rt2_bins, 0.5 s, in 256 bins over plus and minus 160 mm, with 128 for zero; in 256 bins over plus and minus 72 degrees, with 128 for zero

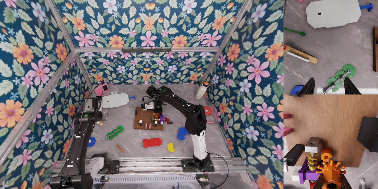R 347 -54 115, 6 2 -100, 100 -2 6, 23. L 270 315 212, 57 1 -82, 1 -100 0, 45. Camera -119 62 883, 64 -1 -77, -1 -100 0

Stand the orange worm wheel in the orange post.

0 129 128 128 128 127 128 230 128 128 128 128 128 128 132
